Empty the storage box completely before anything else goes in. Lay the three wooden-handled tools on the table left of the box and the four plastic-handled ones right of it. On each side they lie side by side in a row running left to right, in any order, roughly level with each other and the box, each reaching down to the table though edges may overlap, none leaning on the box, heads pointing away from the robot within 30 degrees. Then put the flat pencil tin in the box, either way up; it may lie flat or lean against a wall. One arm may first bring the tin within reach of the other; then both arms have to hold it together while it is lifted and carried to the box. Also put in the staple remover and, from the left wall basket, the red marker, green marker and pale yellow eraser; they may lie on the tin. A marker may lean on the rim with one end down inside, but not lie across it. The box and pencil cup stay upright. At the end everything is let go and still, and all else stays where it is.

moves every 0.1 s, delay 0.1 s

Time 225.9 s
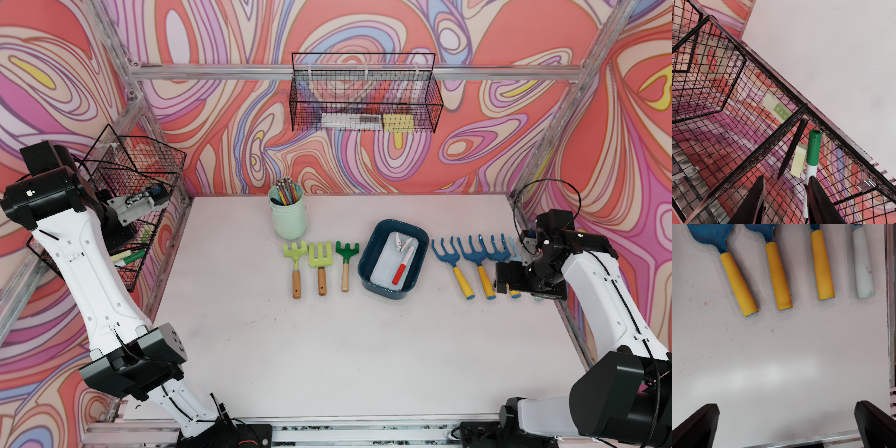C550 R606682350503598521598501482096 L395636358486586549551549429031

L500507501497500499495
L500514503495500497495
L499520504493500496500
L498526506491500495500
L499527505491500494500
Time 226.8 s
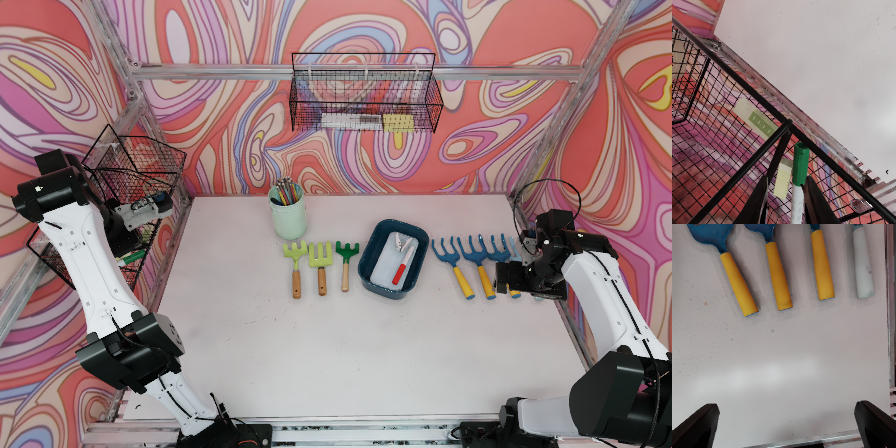C550 R606682350503598521598501482096 L395645359492591540554538425026

L498517499494499496500
L498517498494499497500
L498516497494499497500
L498515497495499497500
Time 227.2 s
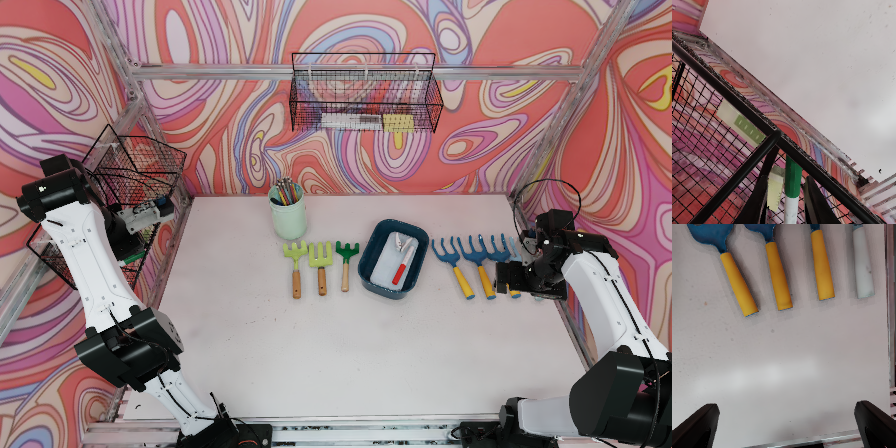C550 R606682350503598521598501482096 L395650358495594535556532423026

L497513498495499497500
L496514497495498497500
L495514496495498498500
L496513496495498498500
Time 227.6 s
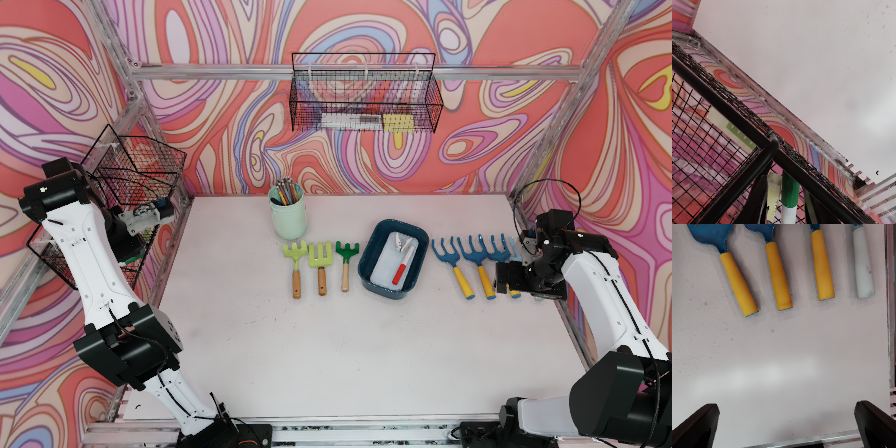C550 R606682350503598521598501482096 L394652359497594533557529423026

L496512496495498498500
L496509496496498499500
L497508496496499499500
L497507496496499499500
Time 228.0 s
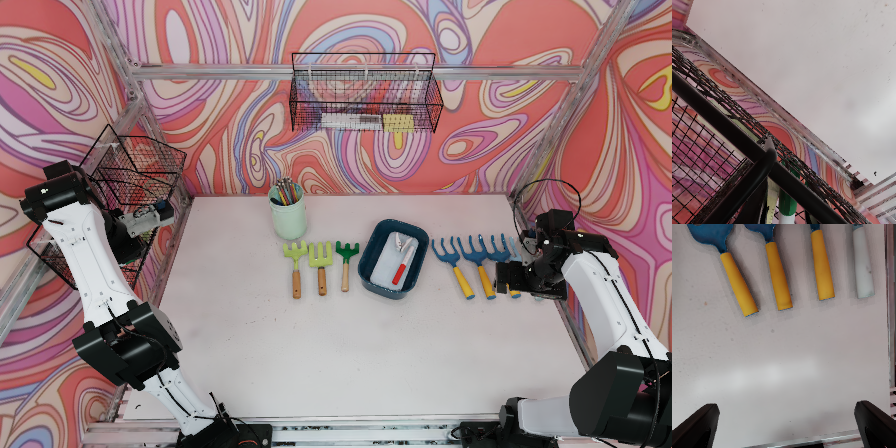C550 R606682350503598521598501482096 L394654359498595532558527423026

L497506496496499500500
L498505497496499500500
L498505497497499500500
L498504497497499500500
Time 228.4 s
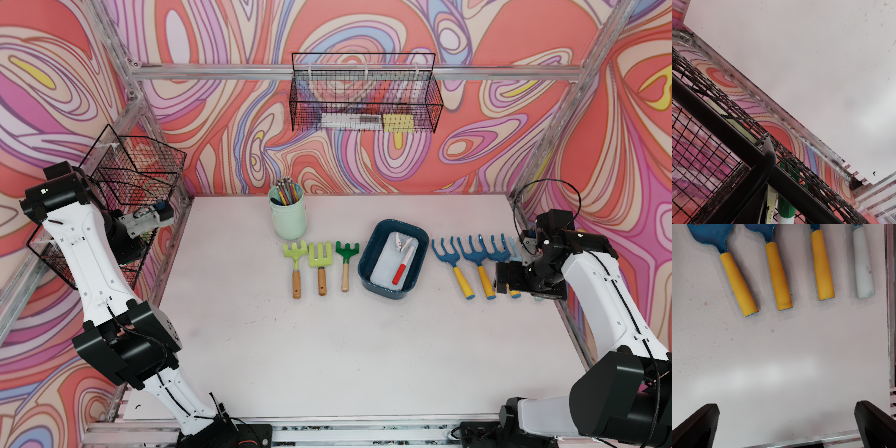C550 R606682350503598521598501482096 L394654358498595531558526423026

L499502497
L499502498
L500501498
hold
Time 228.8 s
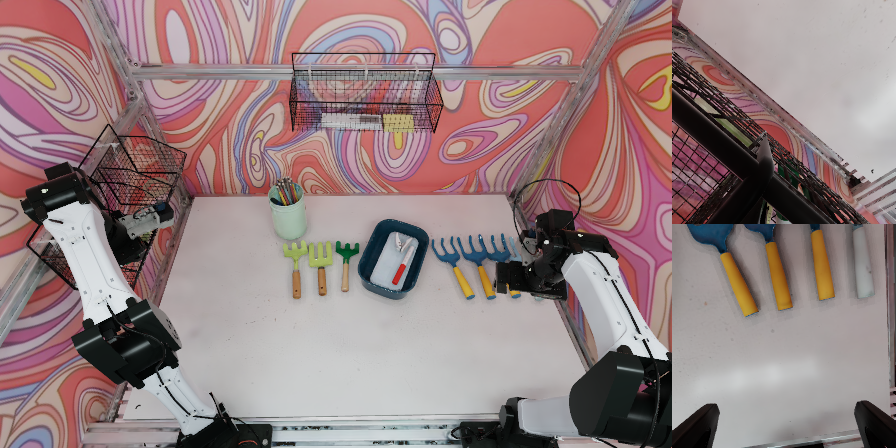C550 R606682350503598521598501482096 L393655358498595530558525423026

hold
L500500498499500500474
L500500498499500500474
L500500498499500500486
L500500499499500500487
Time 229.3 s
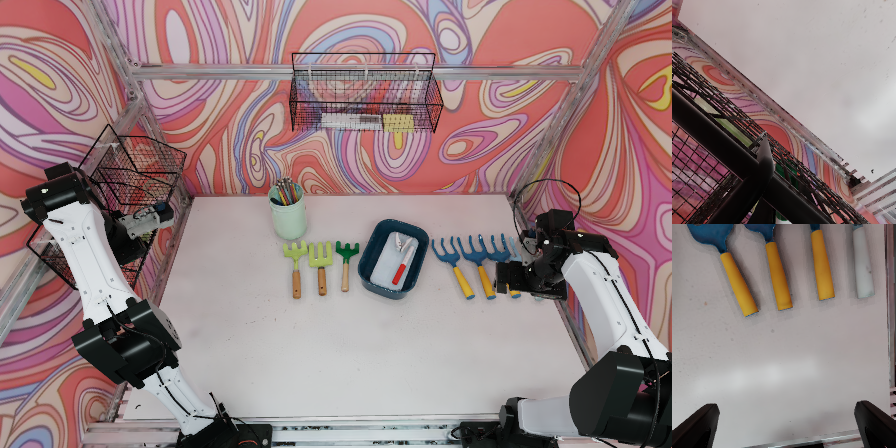C550 R606682350503598521598501482096 L393655358498595530558525423014

L500500498499499500487
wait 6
L502496500501500500490
L503492501502501502490
L504487502504501503490
L506481503506502504490
L508472505509503506490
L510466505511504507490
L515459504513507509490
L520452502516510511490
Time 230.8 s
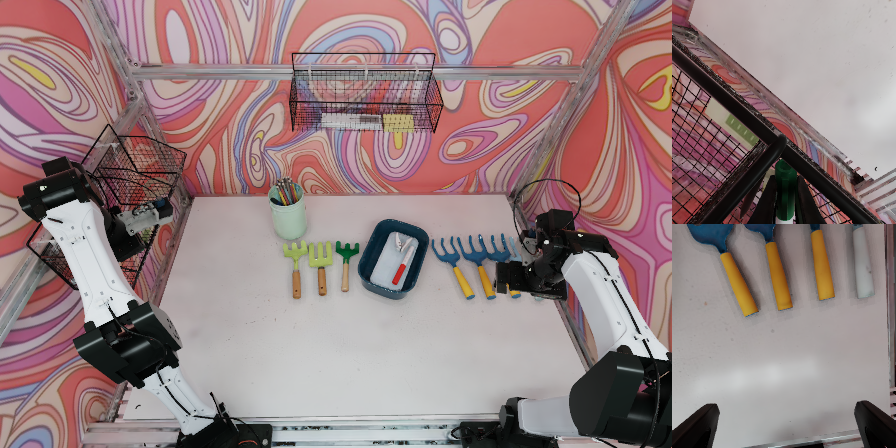C550 R606682350503598521598501482096 L393651358495594532557530423014

L523444499518509512490
L523440496519507512490
L536448497517503508490
L551460497514499503490
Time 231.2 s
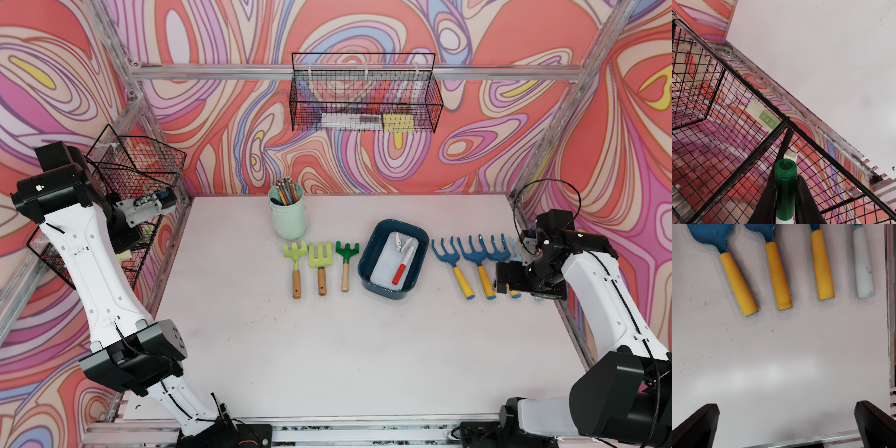C550 R606682350503598521598501482096 L398637358487588545549546426014

L570475498510496495490
L577484498508493490490
L583496501504490484490
L586504504502489479490
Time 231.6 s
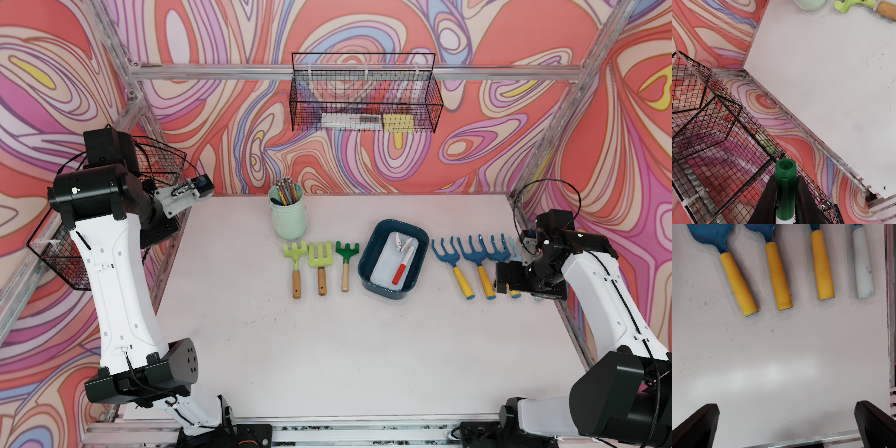C550 R606682350503598521598501482096 L417629359488584553548552429014

L584516510495486473490
L581526514490484468490
L578532525485482465490
L579535532483481462490
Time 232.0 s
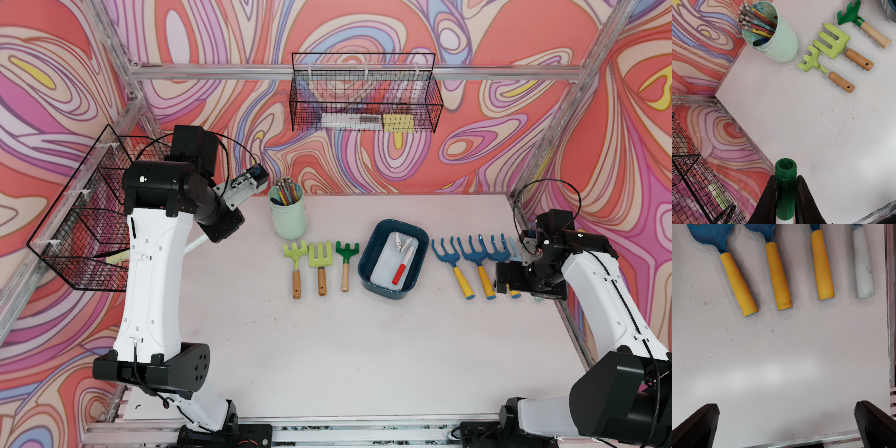C550 R606682350503598521598501482096 L449634363504587549564535432014

L582532535483481461490
L585528535485482459490
L587522539489483458490
L589518545492482457490
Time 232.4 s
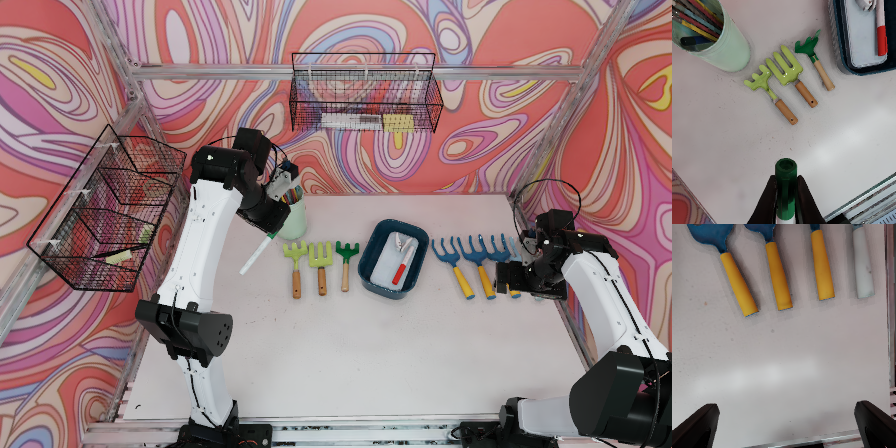C550 R606682350503598521598501482096 L470650372524593529582496444014

L589521548492483459490
L589524551492484460490
L588526549494486464490
L587526547496488468490
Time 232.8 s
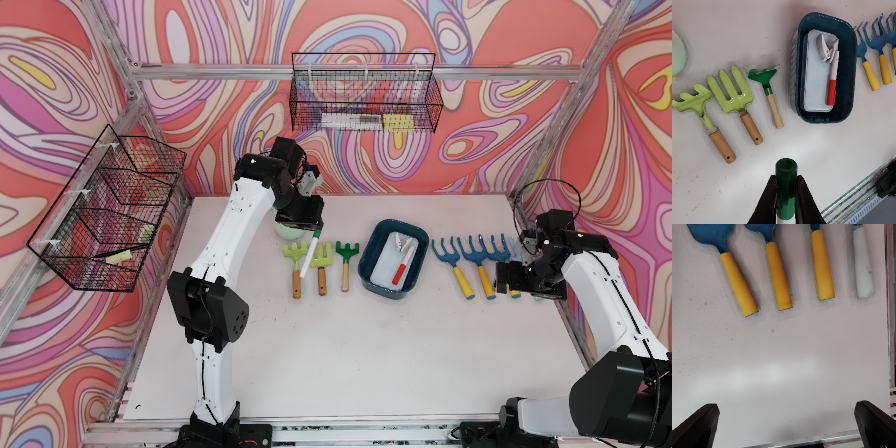C550 R606682350503598521598501482096 L492662382546586521586462465014

L587524544499491473490
L587524543501493477490
L586524542504495480490
L587518544508497482490
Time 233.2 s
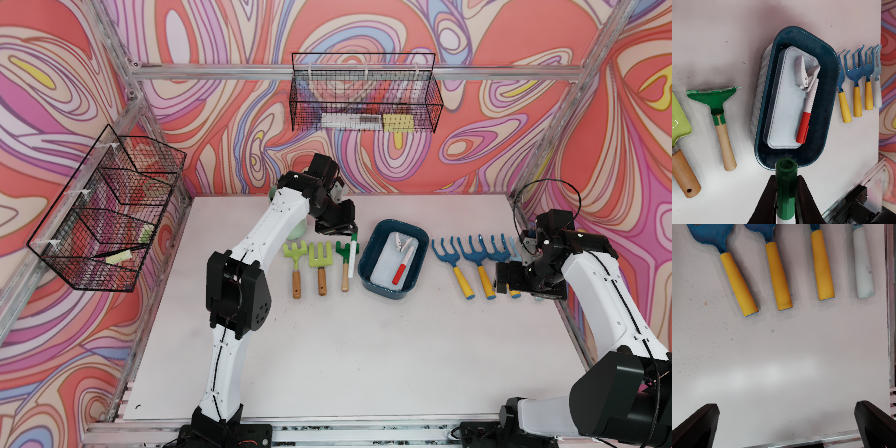C550 R606682350503598521598501482096 L512676390557580517582446481014

L577514540510499484490
L566514535511500486490
L543519522508501490490
L527523514505501493490
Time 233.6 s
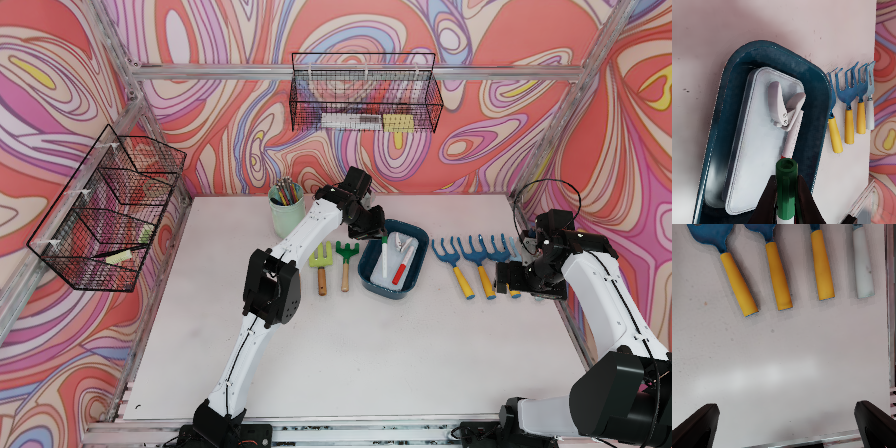C550 R606682350503598521598501482096 L534693399563576518578439485014

L518518511505501495490
L515518510505502495490
L514517510505502496490
L513516509504502496490
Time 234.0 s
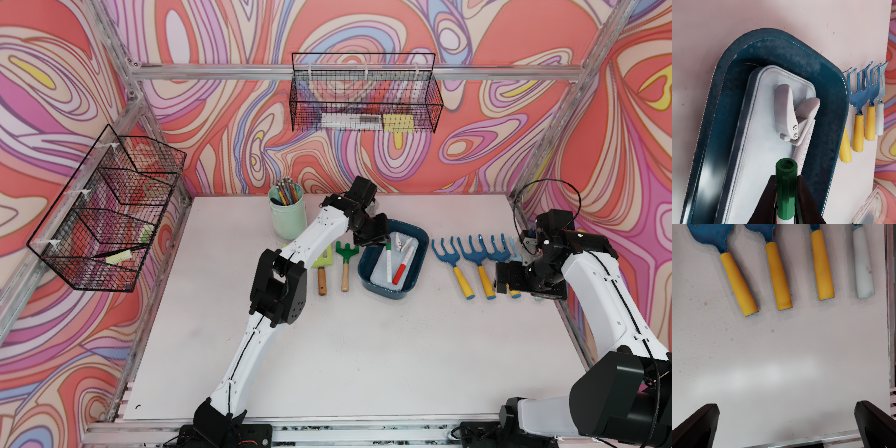C550 R606682350503598521598501482096 L537701400562577516578439487014

L513512509505502496490
L514507509505503495490
L514500509507503495490
L514496509508503494490
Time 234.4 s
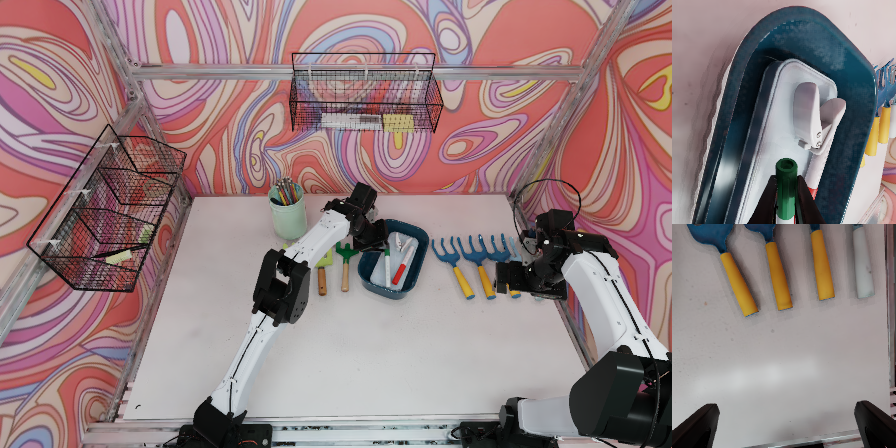C550 R606682350503598521598501482096 L537707399561578514579440490014

L514491510508503494490
L514490509508503494490
L514490509508503494490
L514490509508503494490
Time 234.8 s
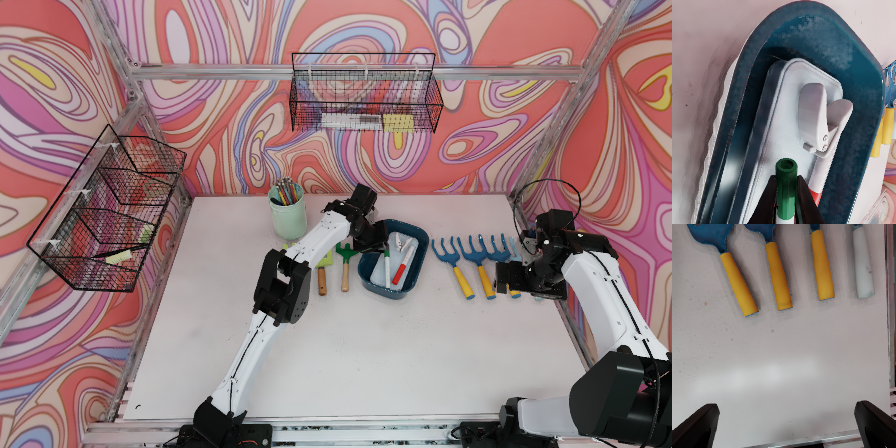C550 R606682350503598521598501482096 L537708399560579513580440490014

L513490509508502494490
L511491508507502495490
L508493506505502496490
L505496503503502497490
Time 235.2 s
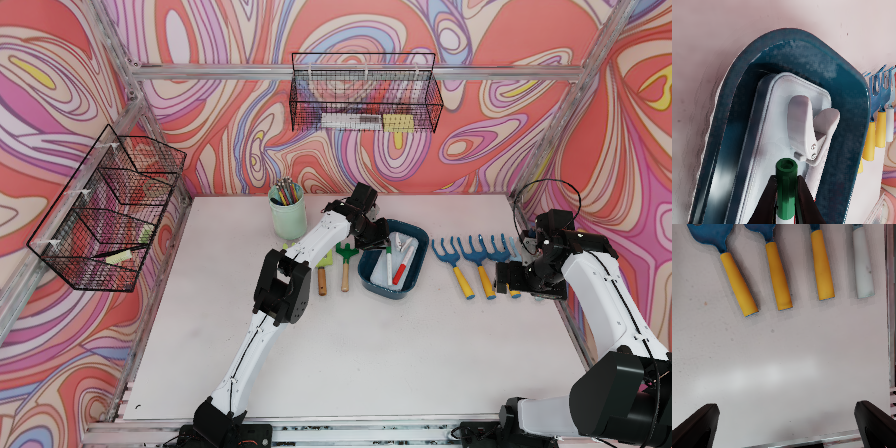C550 R606682350503598521598501482096 L538707402563576517578438487014

L503498501
hold
hold
L499502498
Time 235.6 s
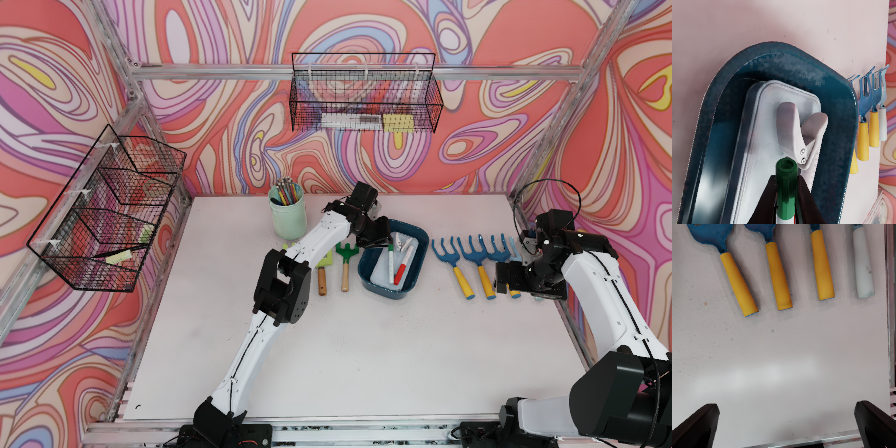C550 R606682350503598521598501482096 L540705403565574518576437484014

L499502498
hold
hold
L499498500
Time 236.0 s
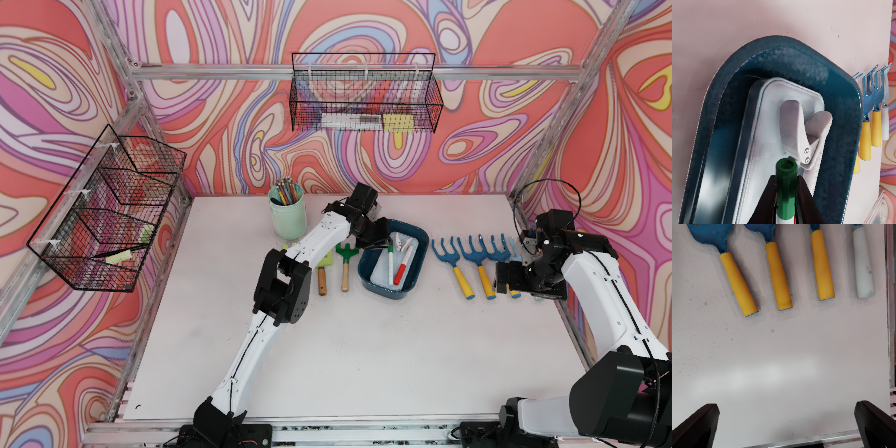C550 R606682350503598521598501482096 L539706402565574517576437484014

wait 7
R500500500500500500474 L500498500500500500519
R500500500500500500474 L500498500500500500519
R491503506498489497486 L497490497500499501516
R482505512496478495500 L494481494499498502500
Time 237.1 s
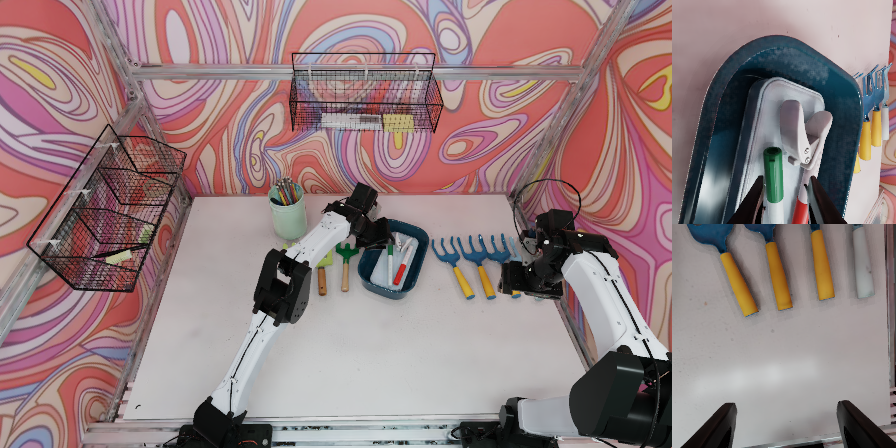C550 R606682350503598521598501482071 L539706402565574517576437484031

R465510523492464492500 L490456503505493502500
R453511532490455490500 L487429515511488501500
R446511536488449489500 L463421506512478508500
R445512536487447489500 L440423494510469514500
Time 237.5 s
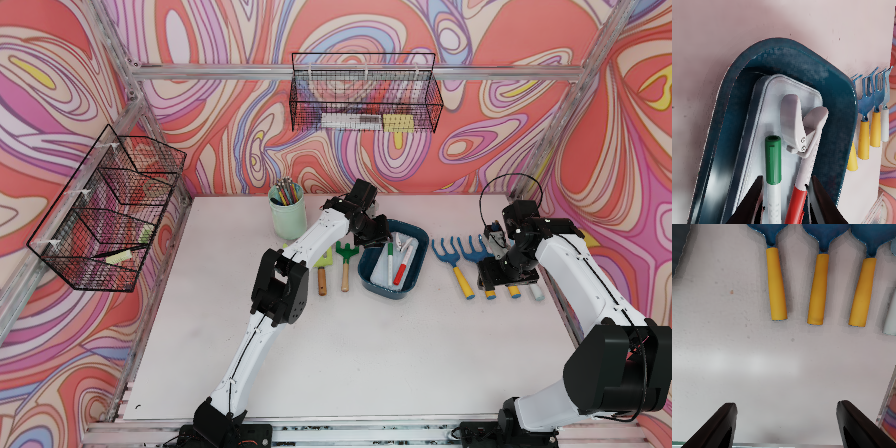C550 R593685359502599514598496518071 L537700402561576521579440487032

R447512533485446488500 L419437478506463520500
R448512529484446488500 L411447477506460522500
R447513531485449488500 L408461477505458524500
R446514533486452489500 L406471475503457526500
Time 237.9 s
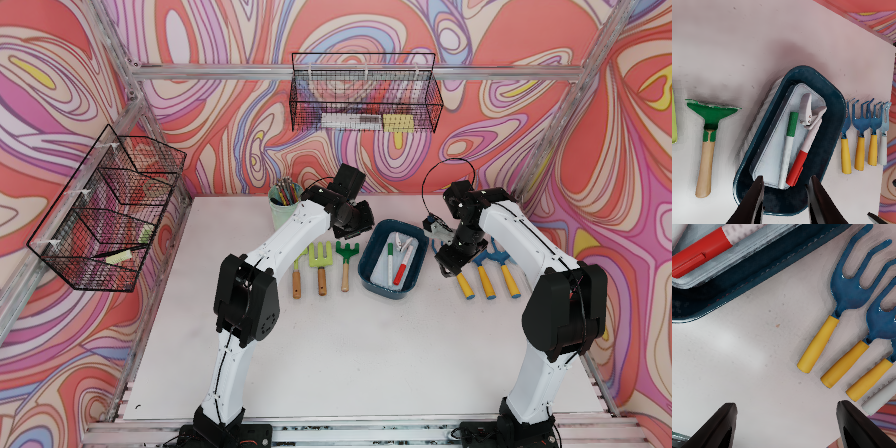C550 R573690375506600505574492566071 L516678394539582542588454508032

R454522529487463491500 L406471474503456527500
R463531522487473492500 L405467473504457527500
R481536507487484492500 L405463472505457525500
R492537500487491493500 L406460470507458524500
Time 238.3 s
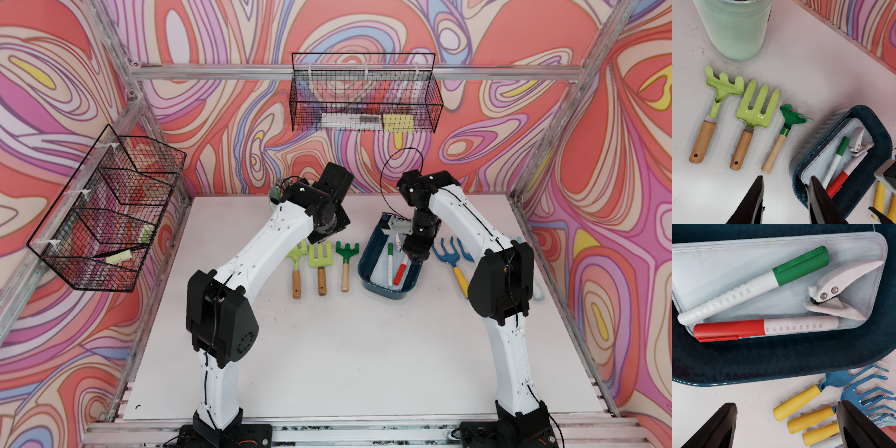C550 R555697389511599502546493589071 L492669387501586552588474541032

R500531493488494494500 L409456468509460522500
R502526494490494495500 L409451467512461520500
R507518493493494496500 L410447465515462518500
R512512494494493496500 L412445462516464517500
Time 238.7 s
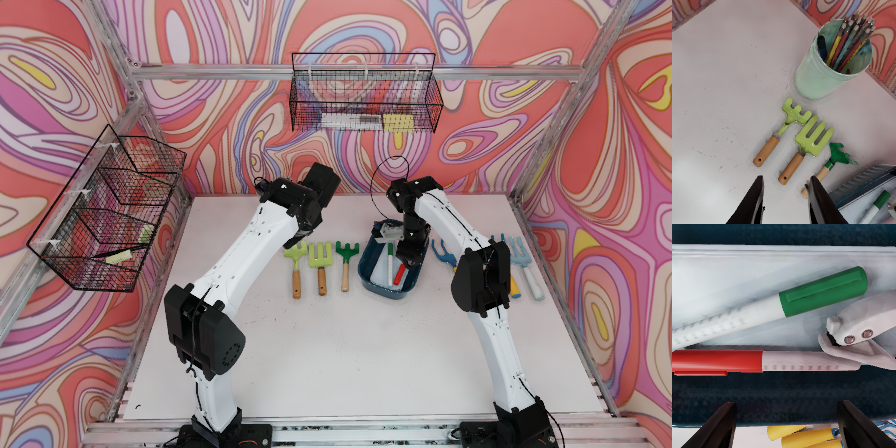C550 R554706391515599495541498591071 L472661379471581551575486565032

R515507495495494497500 L416447458517467515500
R516503497497494498500 L418451454516469514500
R517502497497496498500 L422456454514472512500
R517499496497497498500 L425459456512474511500
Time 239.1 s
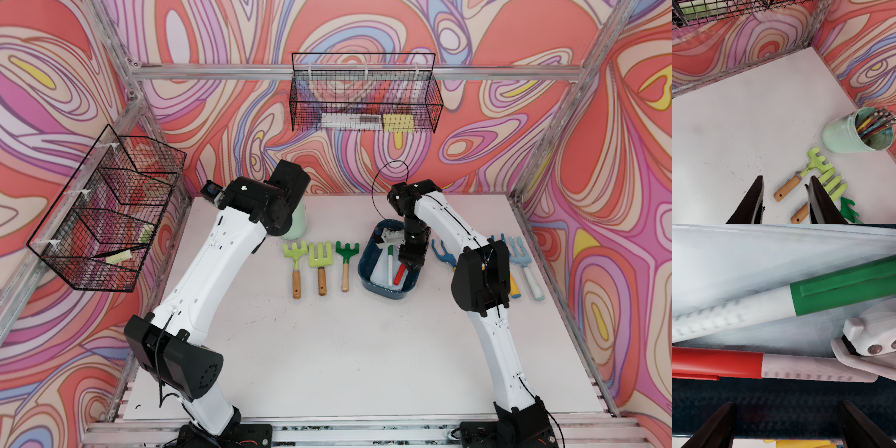C550 R556710390517598492536501593071 L447644368446568550550478584032

R512482496500497499500 L425468463507476509500
R509469493502497500500 L426477469502477508500
R506450498509501503500 L426487478496478506500
R505434503515505507500 L429493485492480505500
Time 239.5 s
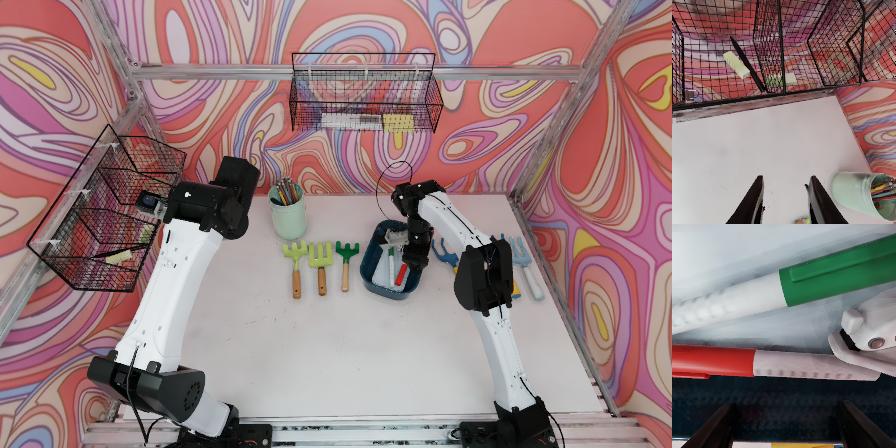C550 R558710390517598492535502594071 L427635358434563542531471591032

R523436485515518510500 L433495493491483503500
R542448465511529512500 L438499500490485502500
R558466447506539513500 L448508501488490501500
R560476449507544515500 L456515499487494500500
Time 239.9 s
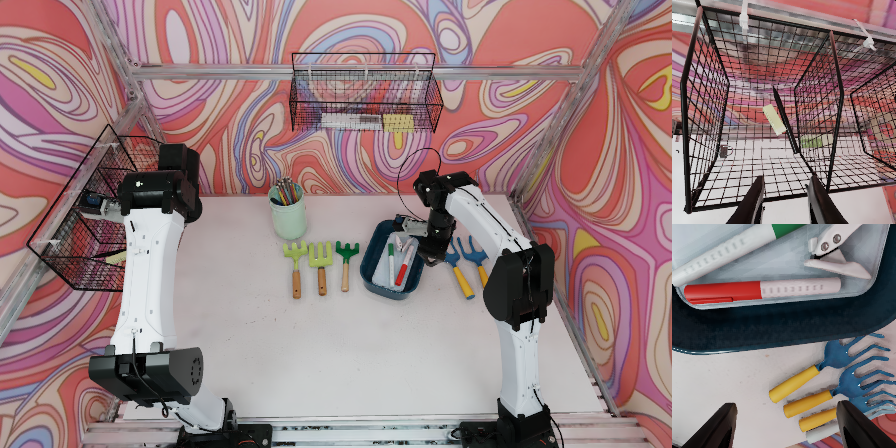C550 R568691382510599502550493586071 L401634355425564520507479597032

R555485451508543516500 L463518495487496500500
R550489452508542515500 L465520494488496500500
R540490461508535513500 L473519497489497500500
R532490470508529511500 L480516499491497500500
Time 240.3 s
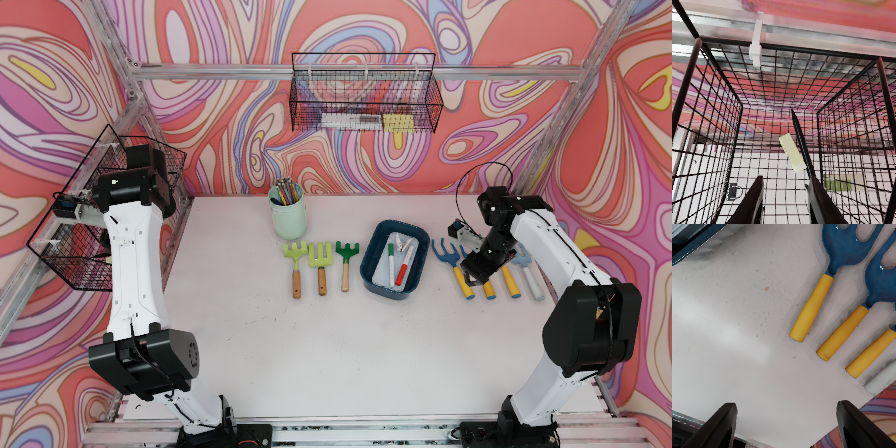C550 R590687363501600504583497555071 L389639353426567508501489599032

R518493482506520509500 L488509501494499501500
R509496489504513507500 L493505500496499501500
R501498495502507505500 L494503500497499502500
R497499498501503504500 L495502499497498502500
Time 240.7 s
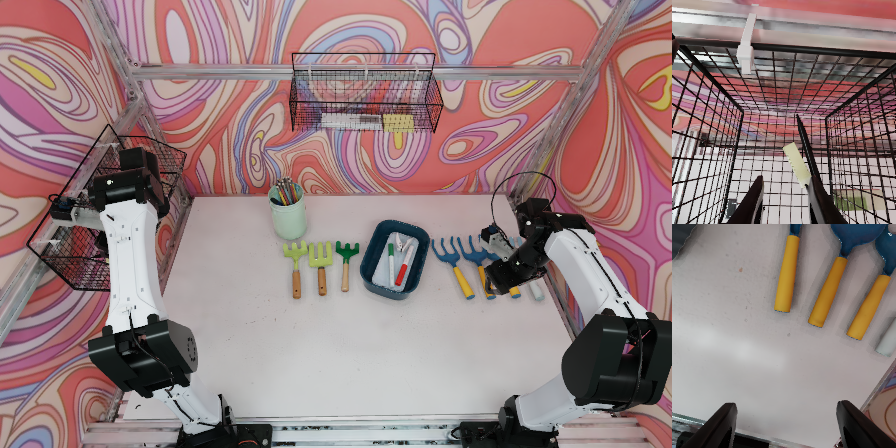C550 R599685356497599510593499536071 L386641353427568505500493600032

R496498498501502503500 L495503499498498502500
R497498498501502503500 L495502499497498502500
R497498498501502502500 L495502499498498502500
R497498498501501502500 L495501499498498502500
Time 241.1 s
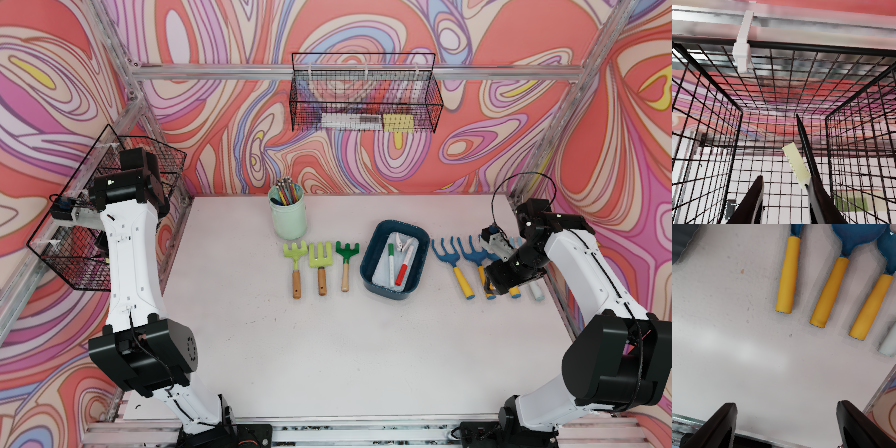C550 R598685356496599511594500535071 L386642354427568504500494600032

R498498498 L496499498
R498498498 L498498498
L499498498
hold
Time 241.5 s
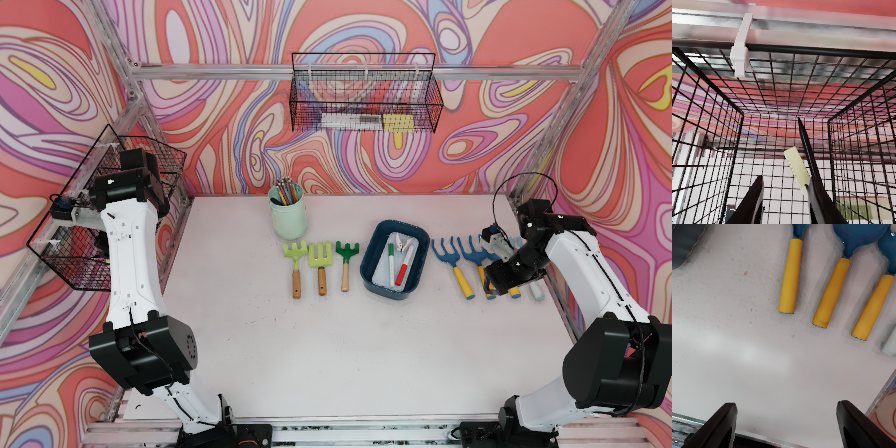C550 R598684356494599512594501535071 L385642353426567503499495600032

hold
hold
hold
L496506501498502499526
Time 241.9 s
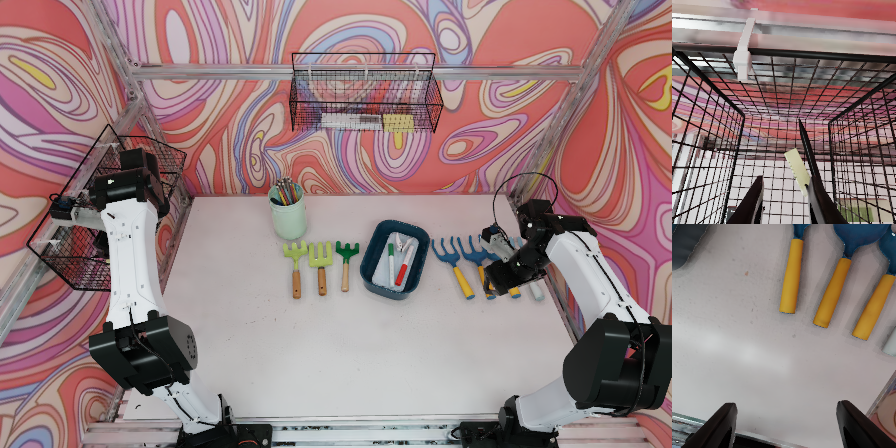C550 R598684355494599512594502534071 L385642353425566502499496600032

L491511503497504499526
L488516502496503499513
L489516502498502499500
L493512502501501499500
